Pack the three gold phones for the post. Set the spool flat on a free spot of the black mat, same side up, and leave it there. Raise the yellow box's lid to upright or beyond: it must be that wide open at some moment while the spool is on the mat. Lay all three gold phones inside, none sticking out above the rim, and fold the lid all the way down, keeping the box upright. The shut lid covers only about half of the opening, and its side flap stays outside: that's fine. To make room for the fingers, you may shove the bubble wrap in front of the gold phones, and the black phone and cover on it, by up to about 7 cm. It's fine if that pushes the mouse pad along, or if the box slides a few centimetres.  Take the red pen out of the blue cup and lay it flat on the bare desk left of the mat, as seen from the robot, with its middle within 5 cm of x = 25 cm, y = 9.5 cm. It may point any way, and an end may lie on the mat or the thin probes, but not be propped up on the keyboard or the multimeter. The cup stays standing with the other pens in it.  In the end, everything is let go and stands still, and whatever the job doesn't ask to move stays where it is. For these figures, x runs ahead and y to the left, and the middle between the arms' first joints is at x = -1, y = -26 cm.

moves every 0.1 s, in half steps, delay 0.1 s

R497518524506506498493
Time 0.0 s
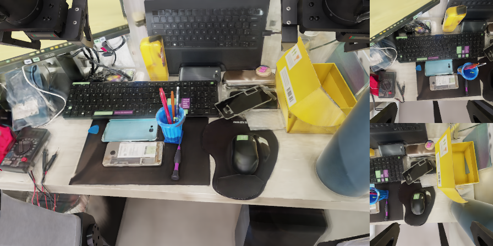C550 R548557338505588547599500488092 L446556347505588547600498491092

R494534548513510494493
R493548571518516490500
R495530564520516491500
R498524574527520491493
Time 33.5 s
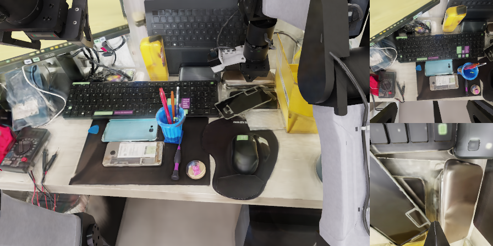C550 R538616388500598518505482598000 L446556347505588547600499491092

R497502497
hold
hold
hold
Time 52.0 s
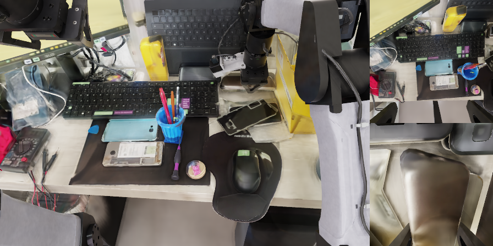C550 R540623392502598521506479598054 L446556347505588547600499491092

hold
hold
R492452507513498500490
R485404513523496501490
R466378513528492502490
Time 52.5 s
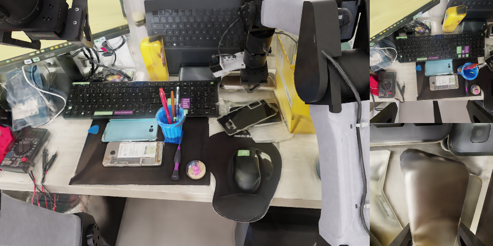C550 R540623392502598521506479598054 L446556347505588547600499491092

R449352512535488504490
R453362511532488502490
R444350508537486503490
R440346504539486502490
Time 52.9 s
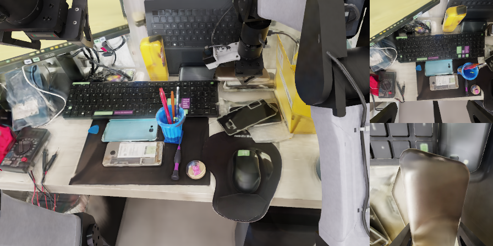C550 R534614393499596528502472596054 L446556347505588547600499491092

R458352488531504505490
R474354477523524507490
R495362470518542509490
R510372465514552510490
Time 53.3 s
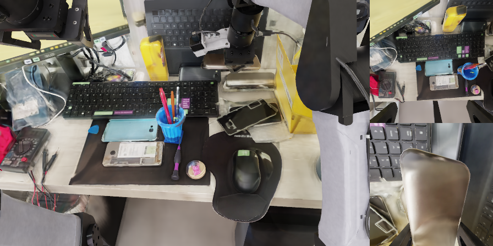C550 R526601390495594533504467594054 L446556347505588547600499491092

R514378460511556509490
R515380455511556507490
R518378457511556507490
R523380453511558507490
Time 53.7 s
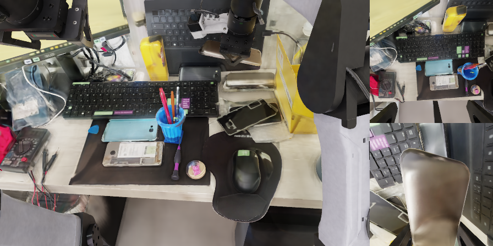C550 R525592385497595532529471591054 L446556347505588547600499491092

R530388457511558507490
R537398459511558507490
R541406464513558508490
R544410467513558508490
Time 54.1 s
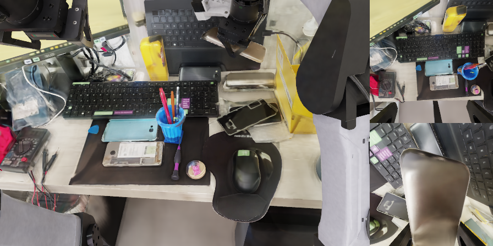C550 R526584381499596529554476581054 L446556347505588547600499491092

R550412472515558508490
R553410477517558507490
R560418477515560508490
R562422476515560508490
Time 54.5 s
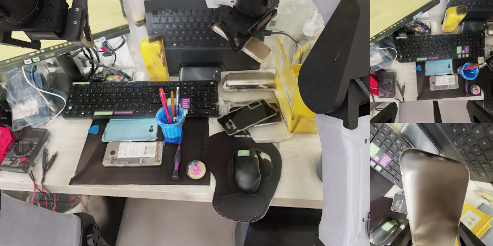C550 R530579378501596527574481564054 L446556347505588547600499491092

R579430477516554505490
R595436476520550502490
R599438475521542500490
R602446478523540499490
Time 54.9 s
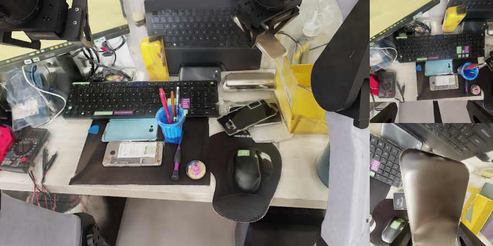C550 R540576375503597526589485543054 L446556347505588547600499491092

R598454492527536498490
R598462498527536498490
R600464504528536497490
R600464504528536497490
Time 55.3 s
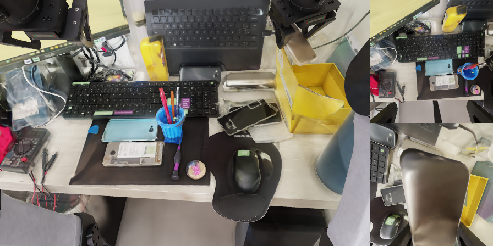C550 R555576371507597525596487525054 L446556347505588547600499491092

R594462504530534495490
R583480503535528497490
R575498503537522499490
R557498507537514497490
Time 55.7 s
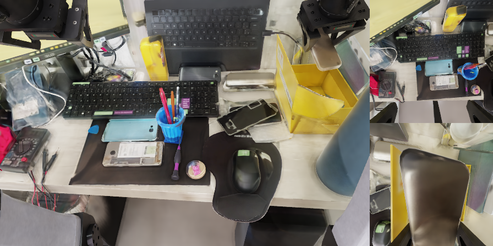C550 R568580368510596526599488507054 L446556347505588547600499491092

R541506523545506496490
R525512532549500495490
R520516529548496493490
R520500536548496491490
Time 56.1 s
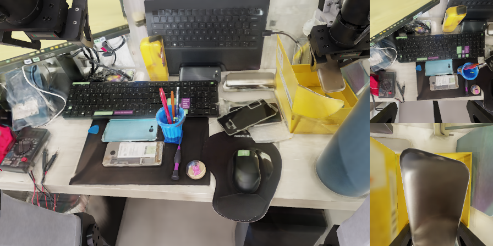C550 R573591365508595530600492501054 L446556347505588547600499491092

R522486541541496489490
R519476540532498488490
R515472535525498488490
R515480527517498488490
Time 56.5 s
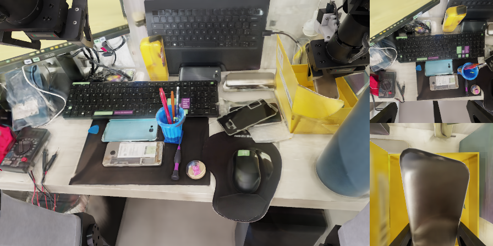C550 R574597366507593537600492500054 L446556347505588547600499491092

R512488519513498489490
R512496517511498488490
R512502517509498489490
R514508517507498489490
R516510516505500490490
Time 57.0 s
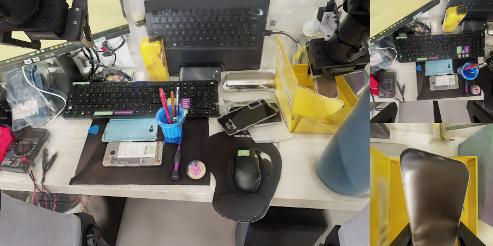C550 R574597367507593537600492500054 L446556347505588547600499491092

R515506514507500489490
R513498515509498489490
R515492514511498488490
R515490514511500488490
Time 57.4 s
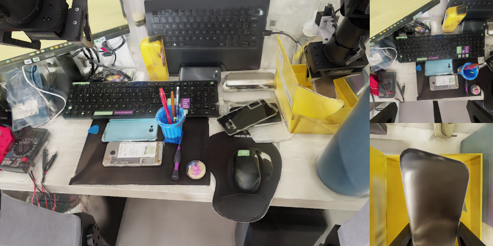C550 R574599367507593536600493500054 L446556347505588547600499491092

R515490514511500488490
R513490515511498488490
R515490514509500489490
R514486512510500491490
R511484509508500491490
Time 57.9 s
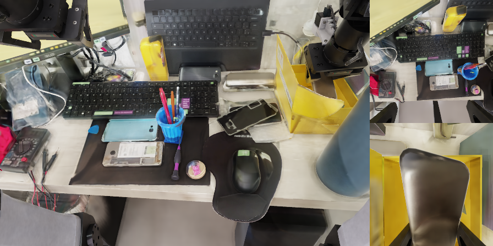C550 R575600368508593537600491500054 L446556347505588547600499491092

R506488504504500494490
R503488501
R502488499
R499490498
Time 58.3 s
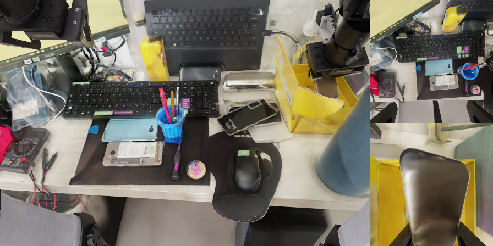C550 R576599369511592538599488500054 L446556347505588547600499491092

R497490499
R497490499
R497492499
R497494499
R497498499
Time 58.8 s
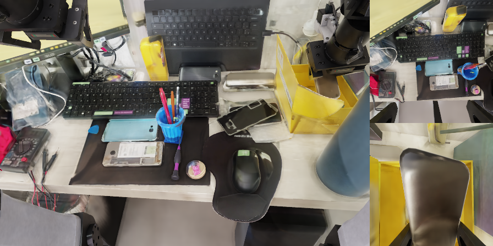C550 R576598369511591539599488500054 L446556347505588547600499491092

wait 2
R501528491490498501490
R503556484482496502490
R502582480473496500490
R502606479466498500490
R502620480463500501490
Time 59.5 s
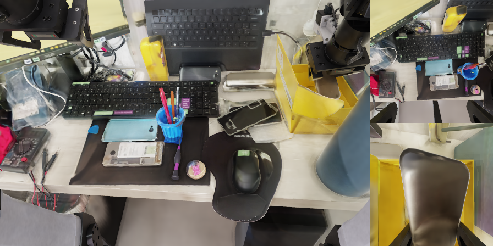C550 R576600369512592538599487501054 L446556347505588547600499491092

R502616480465502503490
R499600484471502501490
R498580486477502501490
R498572488481500500490
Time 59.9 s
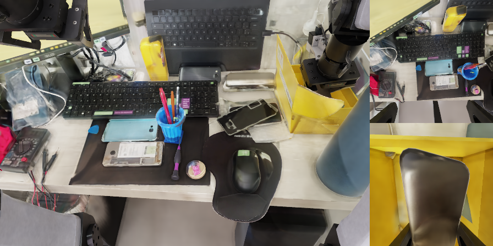C550 R577611368511596527599487502054 L446556347505588547600499491092

R499568490482502502490
R499568490484502501490
R497566490484502501490
R497564490484502501490
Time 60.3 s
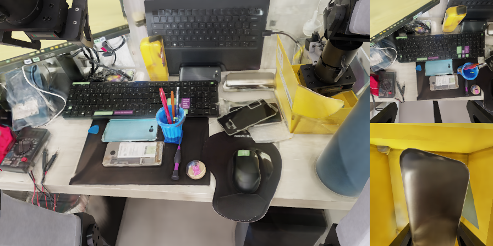C550 R577615368512596524599487503054 L446556347505588547600499491092

R496558489484502501490
R498558488484502503490
R499558490486502502490
R497554490488502502490
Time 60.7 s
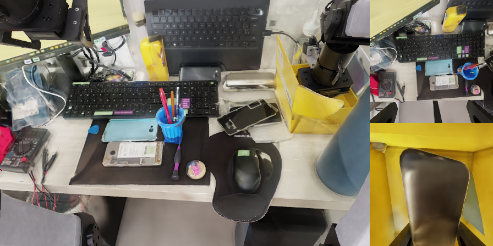C550 R577618368512597522599487503054 L446556347505588547600499491092

R499550490488502502490
R498548488486502502490
R498548486486502502490
R498548486486502502490
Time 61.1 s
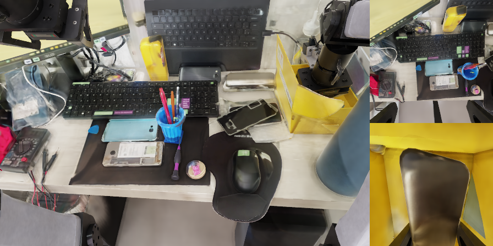C550 R577618368512597522599487503054 L446556347505588547600499491092

R498546486486502502490
R498540486488502502490
R498524488492502501490
R498508492
